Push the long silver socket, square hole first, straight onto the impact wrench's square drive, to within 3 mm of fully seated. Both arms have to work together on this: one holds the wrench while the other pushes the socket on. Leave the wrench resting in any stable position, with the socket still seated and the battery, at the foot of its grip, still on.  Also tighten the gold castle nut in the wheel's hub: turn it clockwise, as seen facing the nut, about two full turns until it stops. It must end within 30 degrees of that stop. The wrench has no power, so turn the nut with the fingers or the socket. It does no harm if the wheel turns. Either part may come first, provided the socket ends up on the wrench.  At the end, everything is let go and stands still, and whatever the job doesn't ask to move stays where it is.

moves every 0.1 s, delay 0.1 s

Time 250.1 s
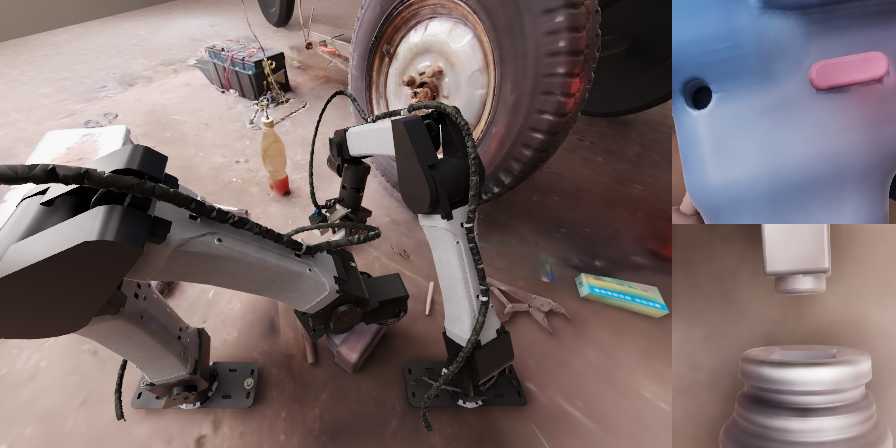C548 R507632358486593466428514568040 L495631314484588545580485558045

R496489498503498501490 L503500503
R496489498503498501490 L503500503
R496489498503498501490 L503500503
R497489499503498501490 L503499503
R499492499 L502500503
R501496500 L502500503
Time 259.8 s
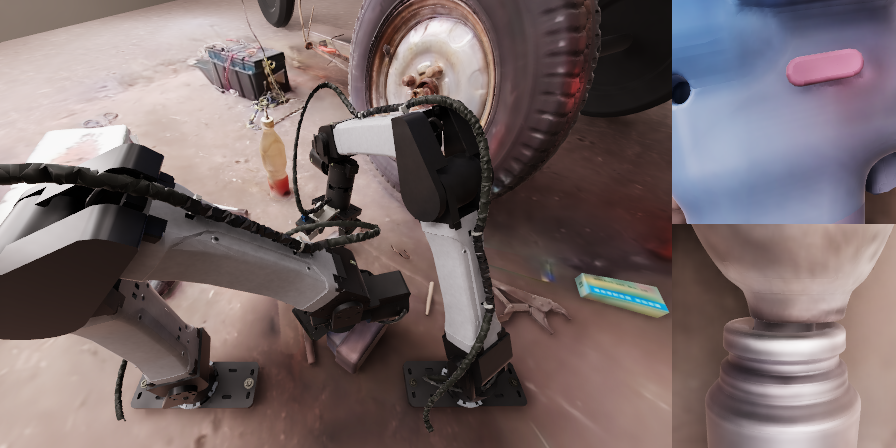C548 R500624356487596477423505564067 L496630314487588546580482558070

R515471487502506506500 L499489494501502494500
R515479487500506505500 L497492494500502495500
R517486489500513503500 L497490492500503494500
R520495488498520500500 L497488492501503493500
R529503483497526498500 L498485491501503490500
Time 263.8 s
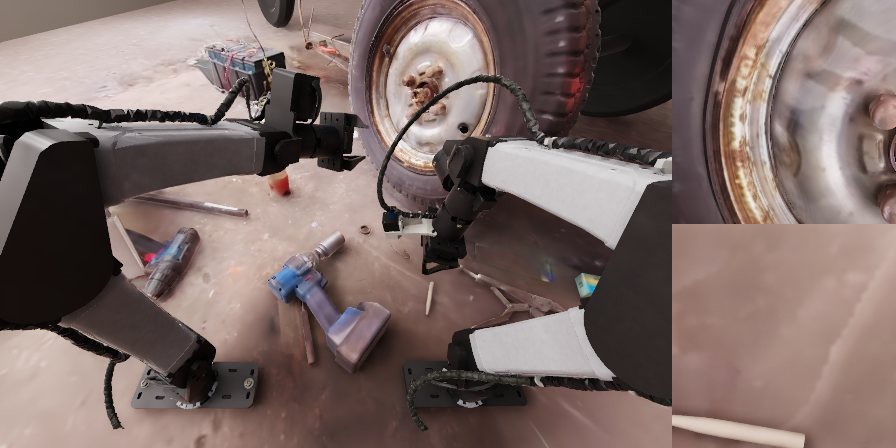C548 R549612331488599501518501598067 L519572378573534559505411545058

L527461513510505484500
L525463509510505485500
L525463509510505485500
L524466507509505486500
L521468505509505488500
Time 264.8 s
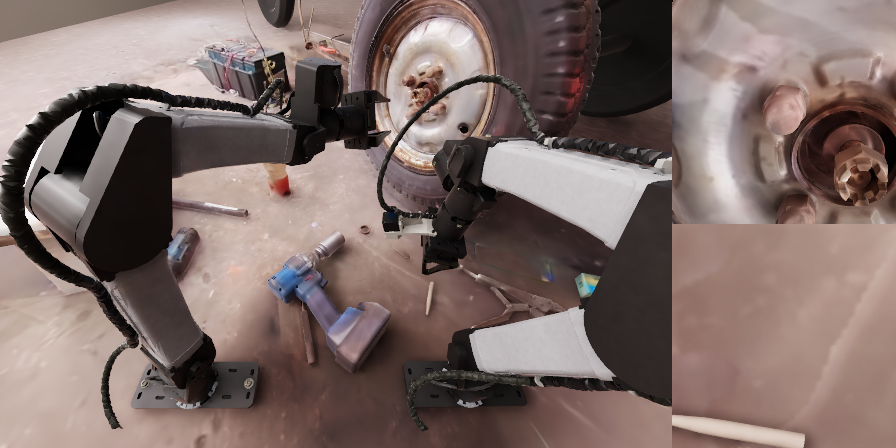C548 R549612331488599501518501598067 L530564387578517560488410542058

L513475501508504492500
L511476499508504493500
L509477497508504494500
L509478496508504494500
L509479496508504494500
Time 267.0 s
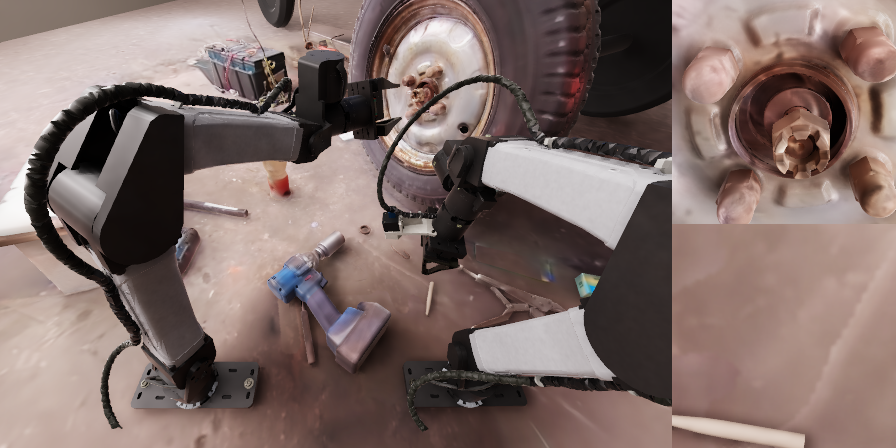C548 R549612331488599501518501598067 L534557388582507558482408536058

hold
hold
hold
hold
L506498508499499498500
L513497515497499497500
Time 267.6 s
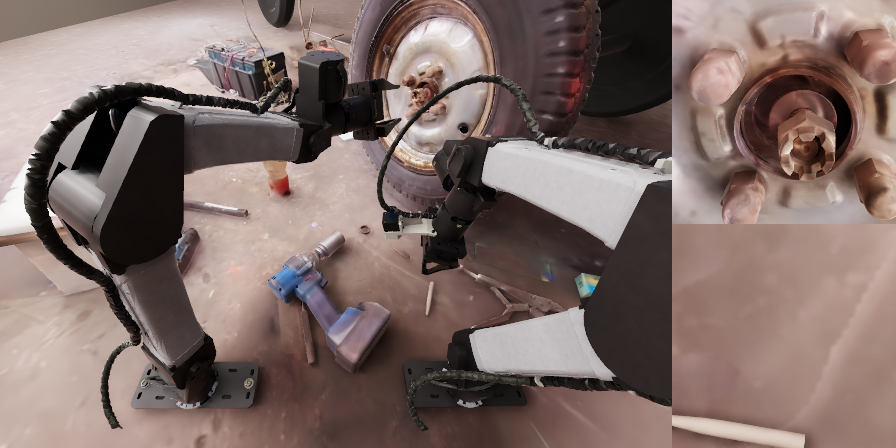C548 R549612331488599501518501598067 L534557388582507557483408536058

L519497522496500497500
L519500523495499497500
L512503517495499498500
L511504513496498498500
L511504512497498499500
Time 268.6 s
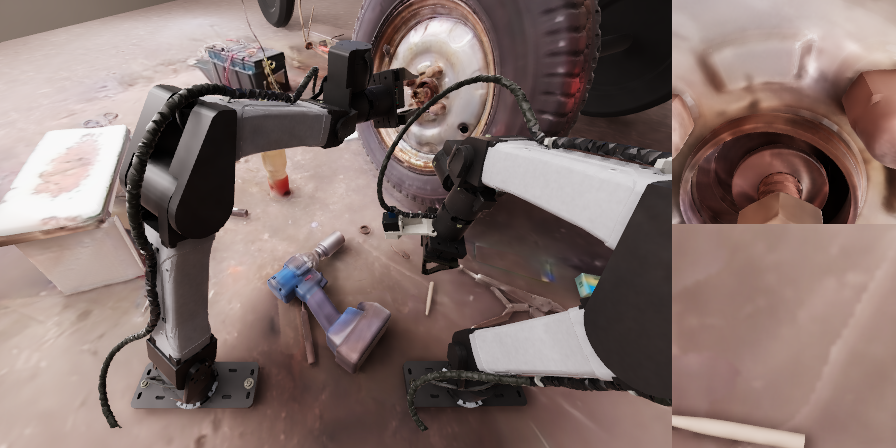C548 R549612331488599501518501598067 L545556397582506557481410538058

L507503509
L507503509
L505503508498499499460
L502503506498499499460
L500503504498499499462
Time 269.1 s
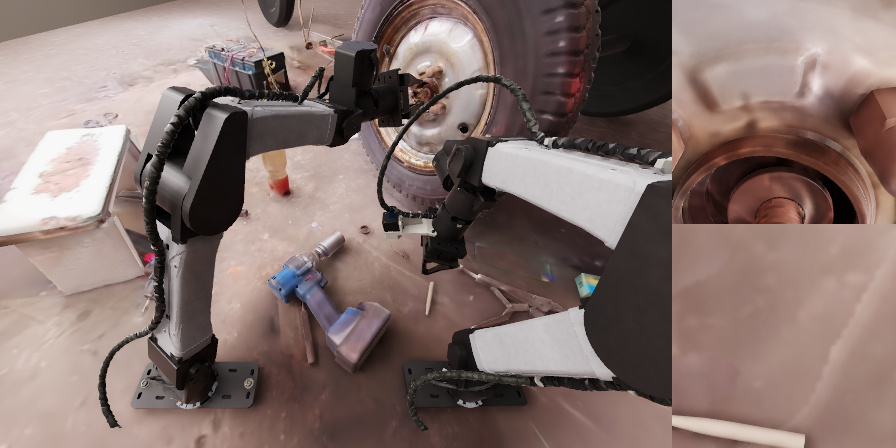C548 R549612331488599501518501598067 L548556398582507556481410538032

L499500505499498498476
L499499505499498498476
L499499505499498498476
L499499505517499512490
L499499505535500525490
L499499505551501536490
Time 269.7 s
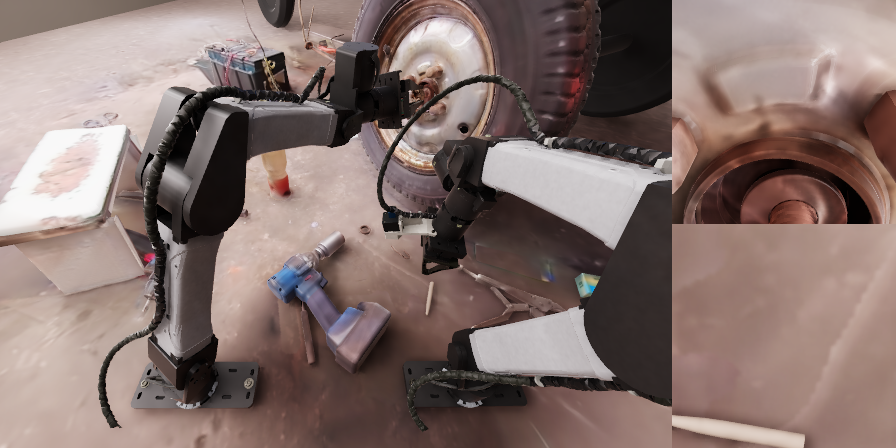C548 R549612331488599501518501598067 L548557398582508556486407533025

L499499505559501542490
L499498505563502545490
L498497505565502546490
L498496505567502547490
L498496505567502547490
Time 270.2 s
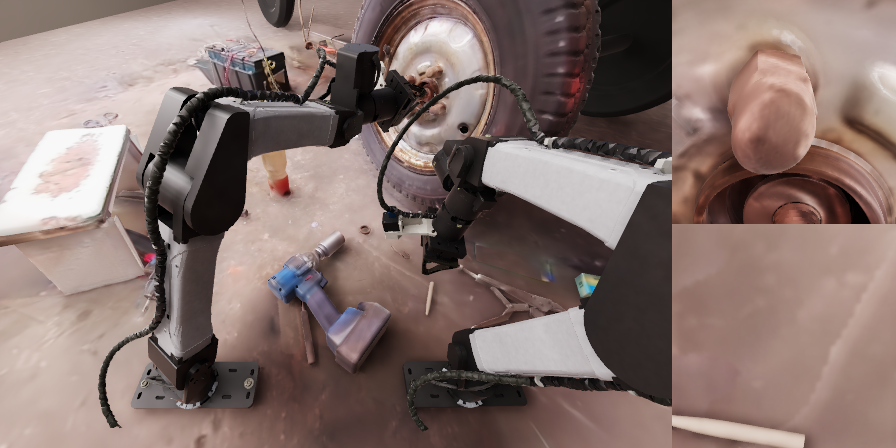C548 R549612331488599501518501598067 L548558398582508556532411467025

L498495504568503547490
L499494504568503547490
L499494503568503547490
L499493503568503547490
L499493502568503547490
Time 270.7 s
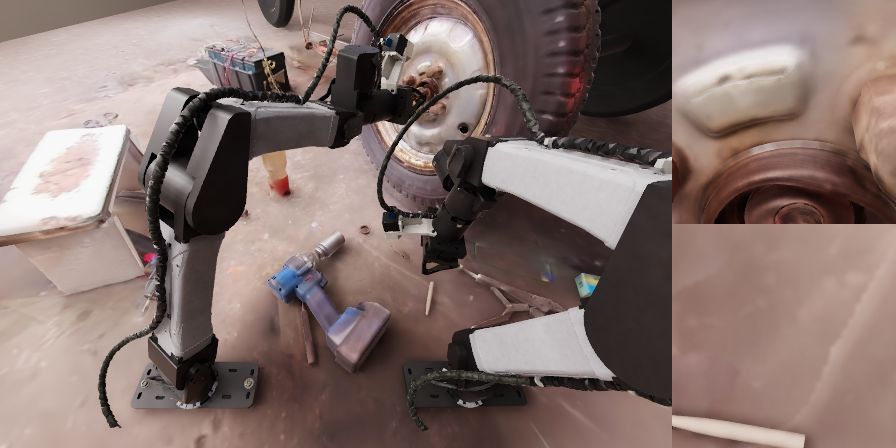C548 R549612331488599501518501598067 L548559399581508558558487420025

L499493501568504548490
L500493501567504548490
L500493500567505548490
L500493499566505548490
L501494498566506548490
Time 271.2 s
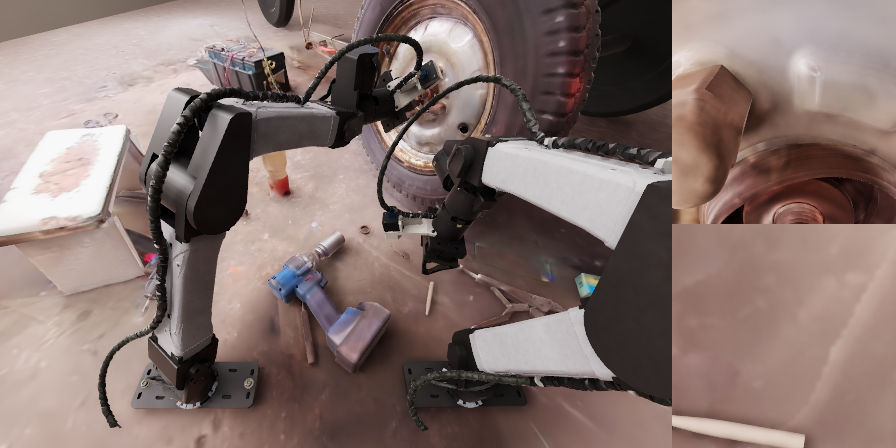C548 R549612331488599501518501598067 L547559400580508559534575444025

L501495497565506548490
L501495497565506548490
L502496497553506540490
L502497497542506532490
L501498497526505520515
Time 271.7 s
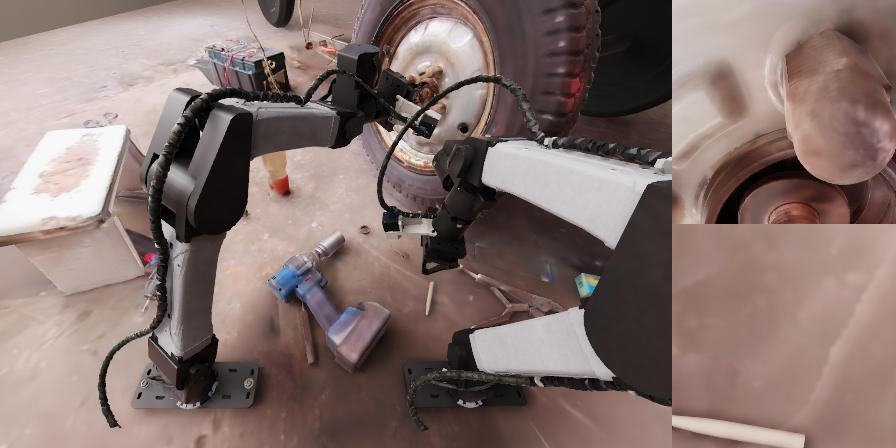C548 R549612331488599501518501598067 L547557401580506560483598512025

L501499497514504512515
L501499496506504506514
L501498497503503502500
L500496499
L500496499
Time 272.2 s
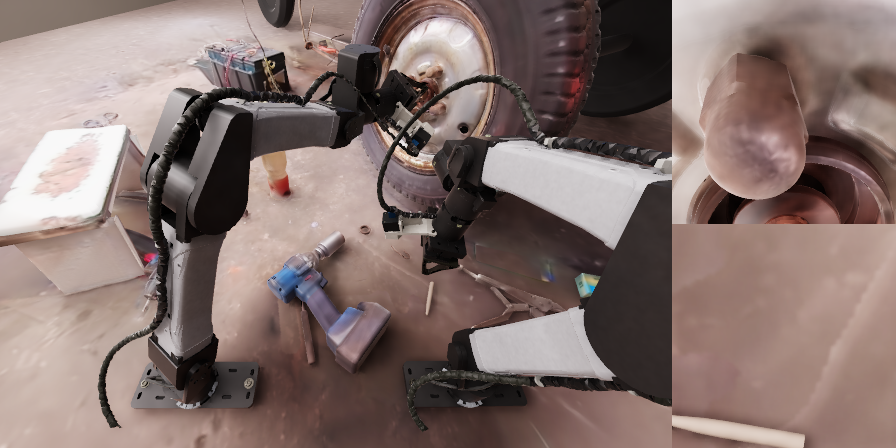C548 R549612331488599501518501598067 L548558400581508558470591530039

L500496499481500485500
L500497499461498471500
L499498500445497459500
L499498500436497452500
L499498500432496449500
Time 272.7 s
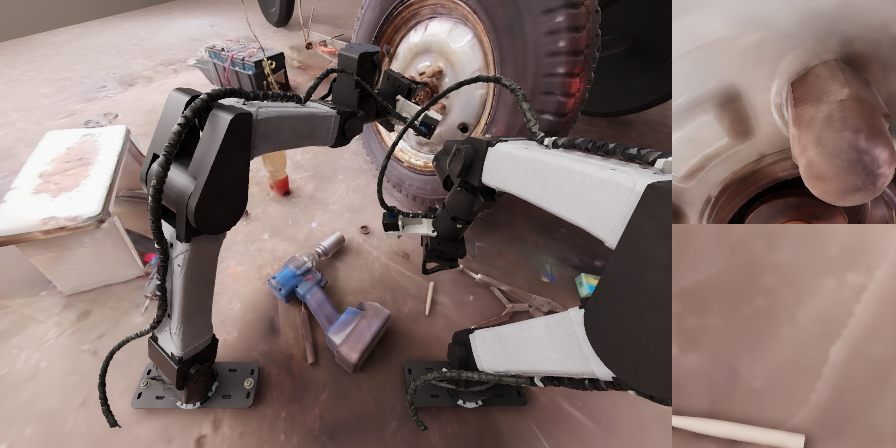C548 R549612331488599501518501598067 L548558399582507557492600498039

L499498500430496447500
L499498500429496447500
L499498500428496446500
L499498500428496446500
L499498500428496446500
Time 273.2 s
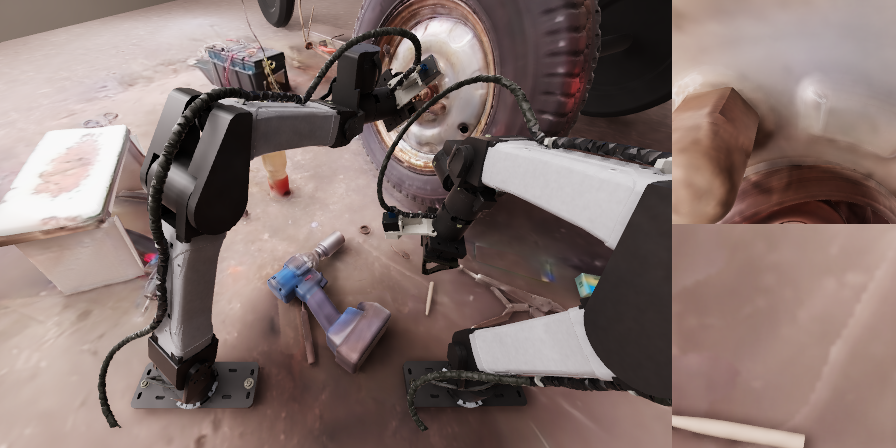C548 R549612331488599501518501598067 L548558399582507557545555429039

L499498501428496446500
L499498500429496447500
L499498500429496447500
L499498500429496447500
L499498501429496447500
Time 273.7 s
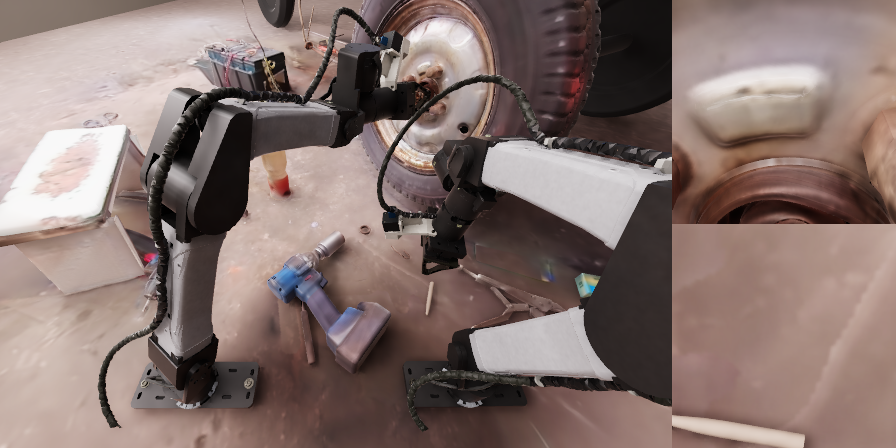C548 R549612331488599501518501598067 L548558399582507557554455429039

L499498501429496447500
L498498501441497456500
L499497501455497466500
L499497500472498478461
L499497500484499487461
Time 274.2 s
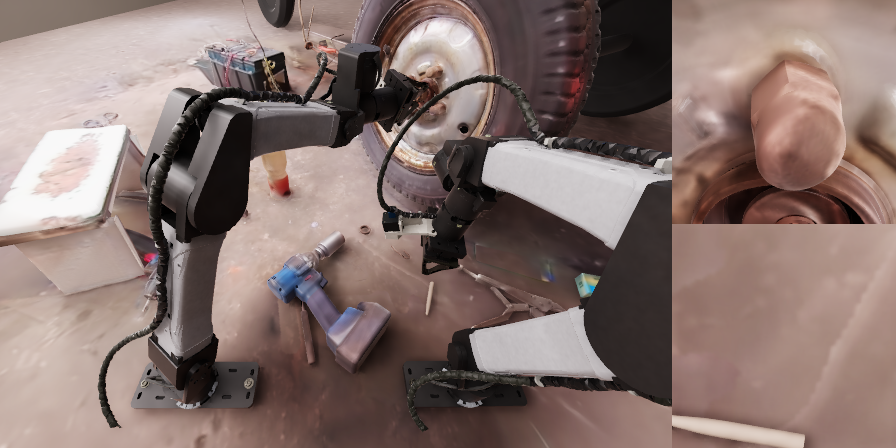C548 R549612331488599501518501598067 L548558399582507557519403486033

L499497501491499492474
L499497501495499495474
L499497500497499497474
L499497501518500512490
L499498501538501527490
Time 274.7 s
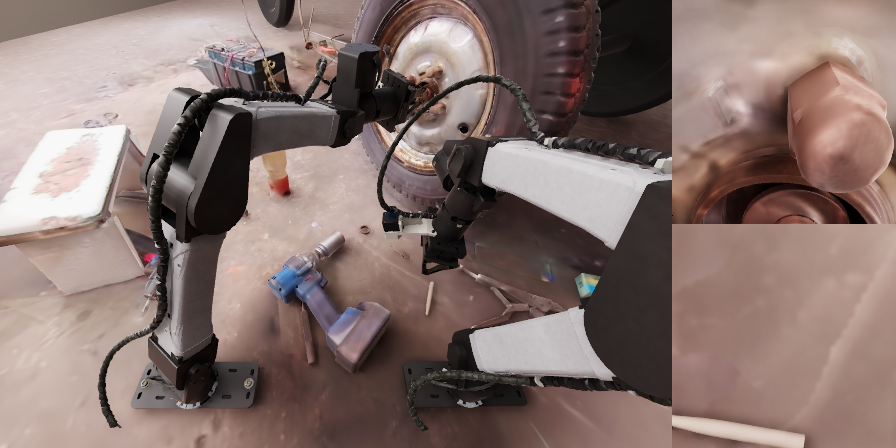C548 R549612331488599501518501598067 L548558399582508557511401497027

L499497501556502540490
L499497501565503547490
L498497501570503550490
L499496500572503552490
L499496500573503552490
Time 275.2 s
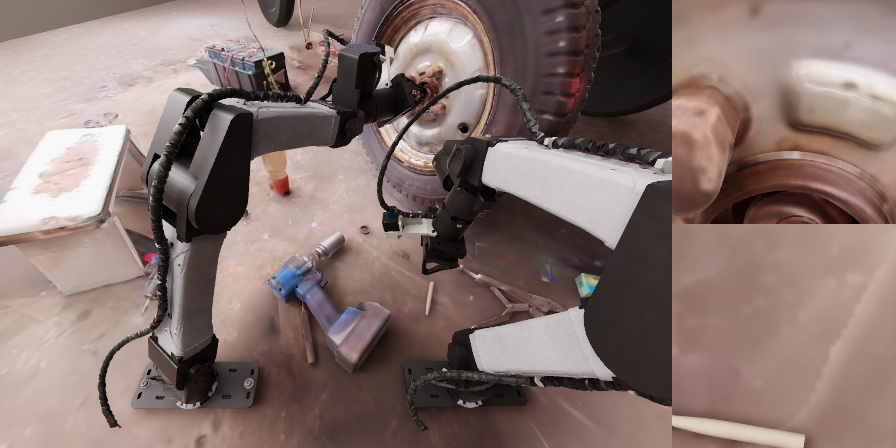C548 R549612331488599501518501598067 L548558399582507557544428447027

L499496499573504553490
L499495499573504553490
L499495498574504553490
L500495498573504553490
L500495497573505554490
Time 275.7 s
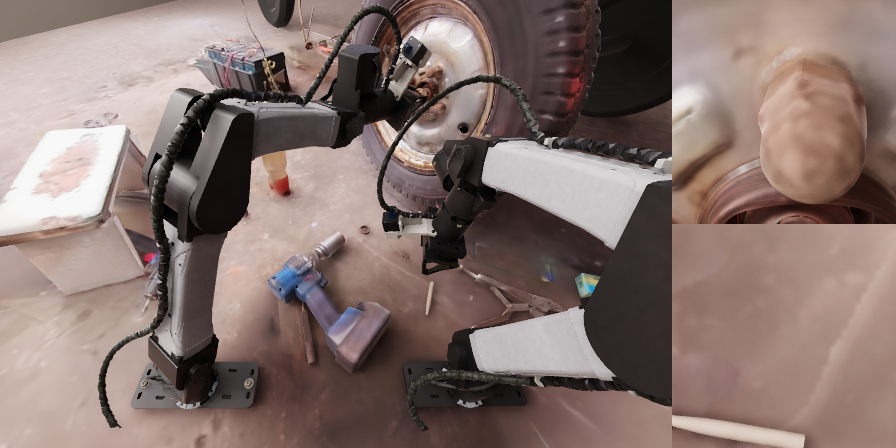C548 R549612331488599501518501598067 L548558400581507558553532422027

L500495497573505554490
L500496496573505554490
L500496496572505554490
L500496495571506554490
L500497495558505544490
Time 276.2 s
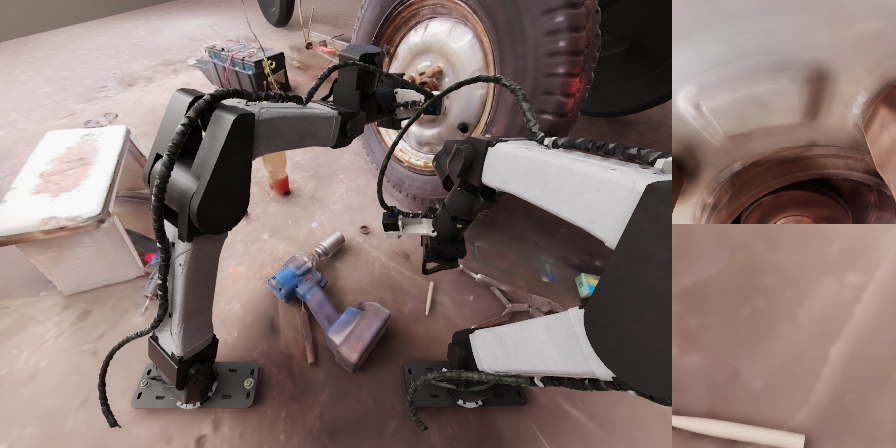C548 R549612331488599501518501598067 L548558401580507559505598482026

L501497495546505535490
L501498495529504522514
L500498495517504514514
L500498495509504508513
L499498497505502504500
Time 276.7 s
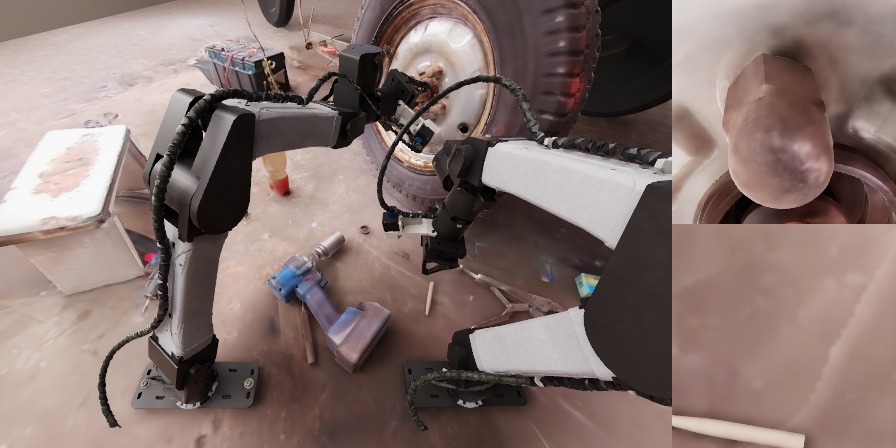C548 R549612331488599501518501598067 L549558400581507558473593527039

L498497498503501502500
L498497499
L497497499
L497497499
L497497499
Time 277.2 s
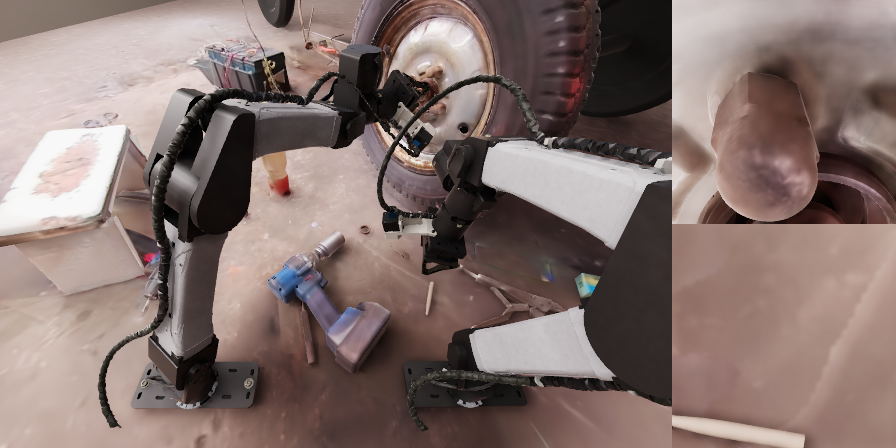C548 R549612331488599501518501598067 L549558400582507557471591530039

L497497499
L498497499
L499498499
hold
hold
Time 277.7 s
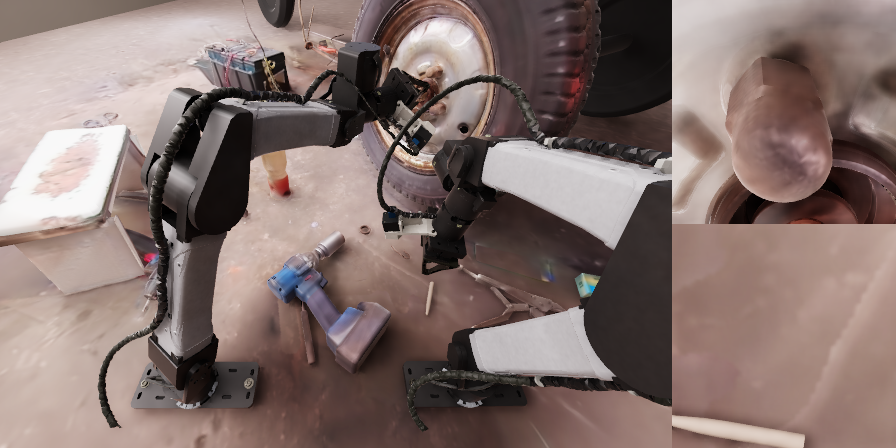C548 R549612331488599501518501598067 L548557400582506557472591531039

L500502500
L500502500
L500502500
L500502500
L500502500
L500502500
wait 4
L500500500480499486500
L500500500461498472500
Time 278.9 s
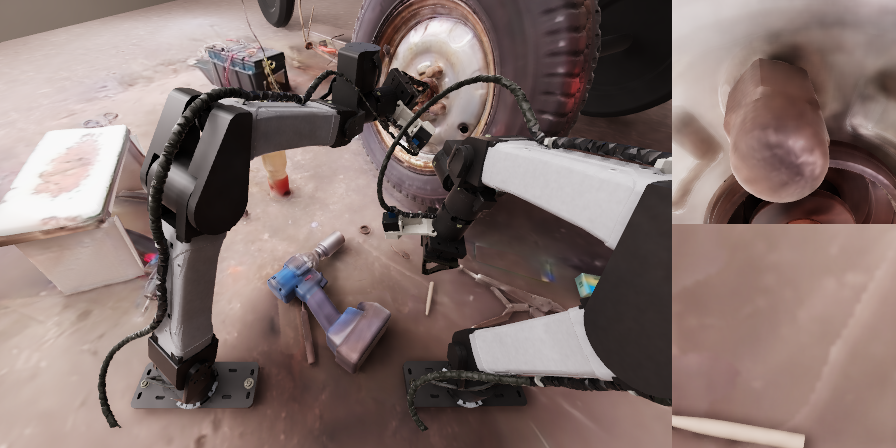C548 R549612331488599501518501598067 L548557399582507557472592529039

L500500500446497460500
L500499500438497454500
L500498500434496451500
L500498500432496449500
L500498500431496448500
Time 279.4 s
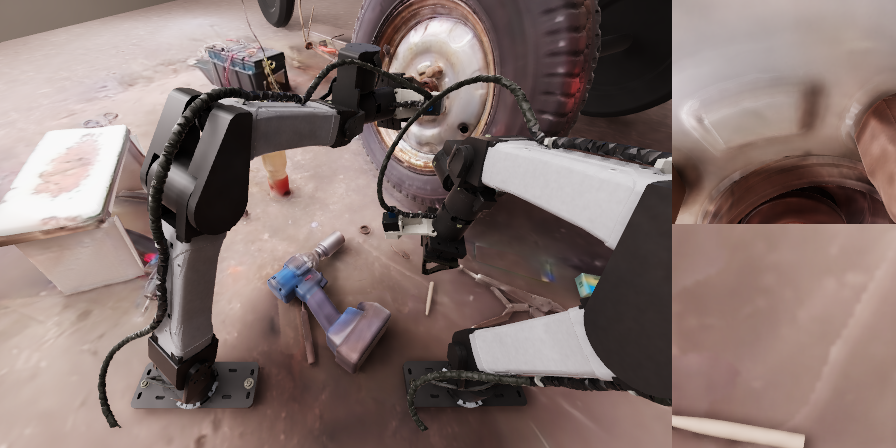C548 R549612331488599501518501598067 L548558399582507557516592465039

L500498500431496448500
L500498500431496448500
L500497500431496448500
L500497500431496448500
L500497500431496448500
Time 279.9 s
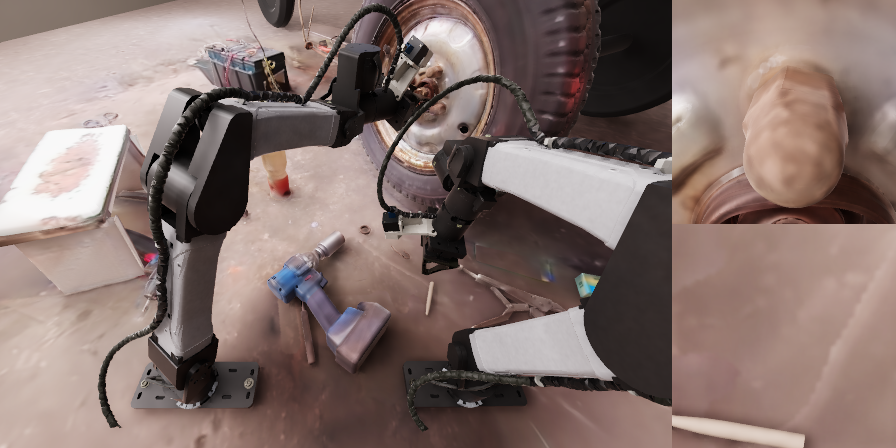C548 R549612331488599501518501598067 L548558399582507557556514418039

L500497500431496448500
L500497500431496448500
L500497500431496448500
L500497500431496448500
L500497500445497458500
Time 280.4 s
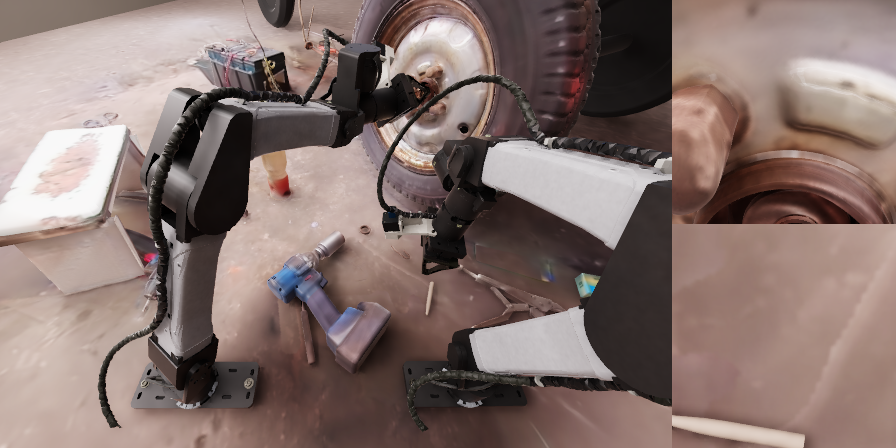C548 R549612331488599501518501598067 L548558399582508557540421454039

L500496500458497467500
L500496500475498479461
L500497500486499488461
L500498500494499494473
L500498500498500497473
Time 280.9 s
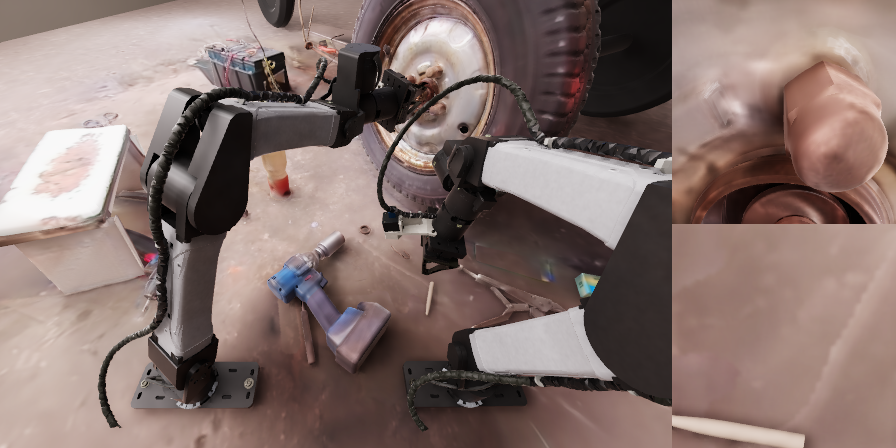C548 R549612331488599501518501598067 L548558399582507557512401496028

L500498501500500499473
L500498501520501514490
L500498501540502529490
L500498500556503541490
L500498500565503548490
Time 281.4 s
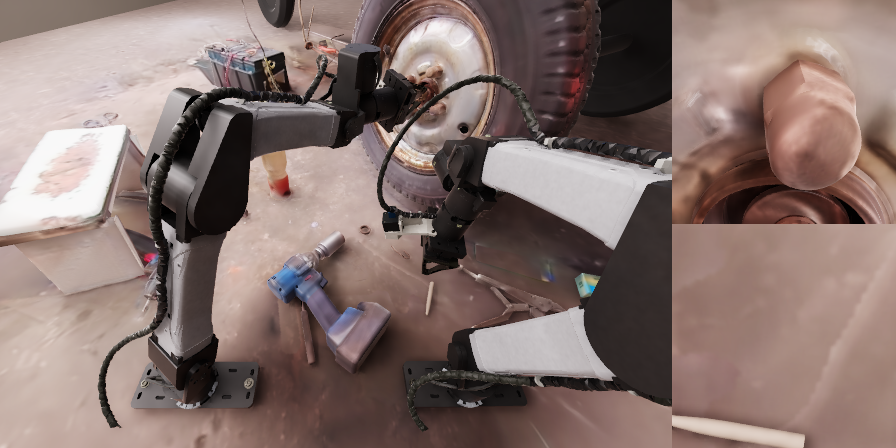C548 R549612331488599501518501598067 L548558399581507558522404481028

L500497500570504551490
L500497500572504553490
L500497500573504554490
L500496499574505554490
L500496499574505554490
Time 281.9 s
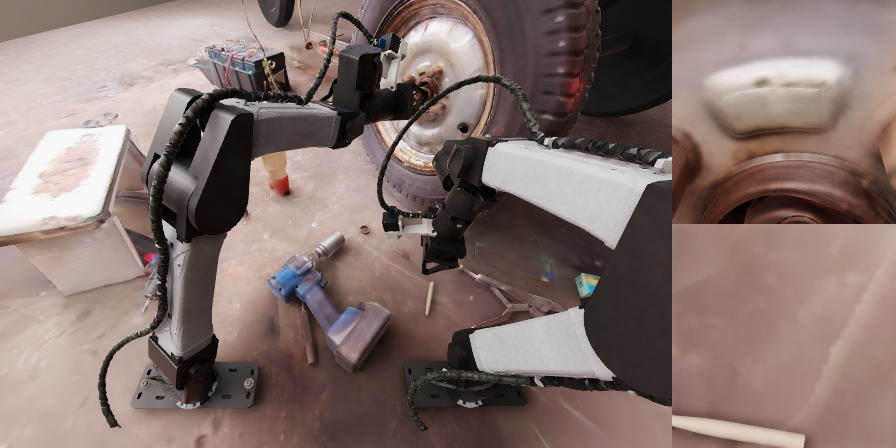C548 R549612331488599501518501598067 L548558400581507558557470424028

L500496499574505555490
L500495498574505555490
L501496498574506555490
L501496497573506555490
L501496497573507555490
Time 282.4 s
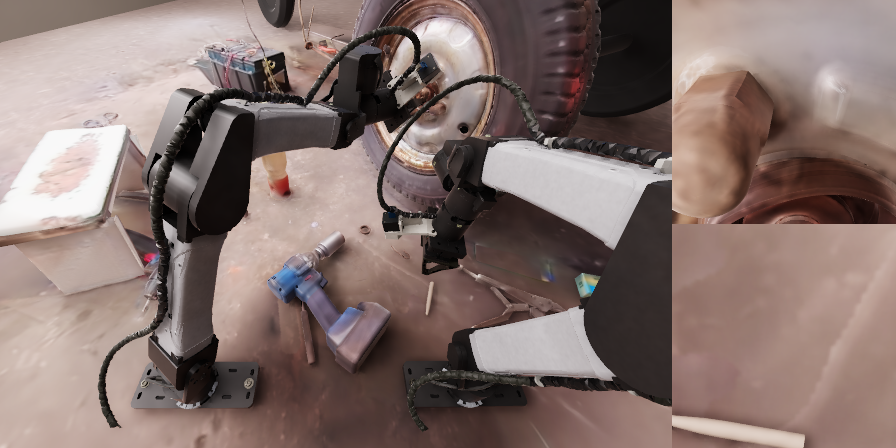C548 R549612331488599501518501598067 L548558400580507560540567438028

L501496496572507555490
L501496496572507555490
L502497496559507546490
L502498496546506536490
L502498495529506523514
